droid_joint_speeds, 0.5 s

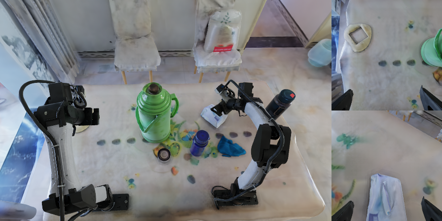R joints -8 104 76 -31 -29 -38, 452 -276 131, 52 42 -74, 63 -78 0, 91. L joints 13 78 100 -84 6 11, 279 347 315, 49 2 -87, 1 -100 -2, 92. Camera -122 46 970, 54 -3 -84, -4 -100 1

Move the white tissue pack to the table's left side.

[-0.01, 0.02, -0.04, 0.03, -0.03, -0.06, 0.00, 0.00, 0.00, 0.00, 0.00, 0.00, 0.00, 0.00]
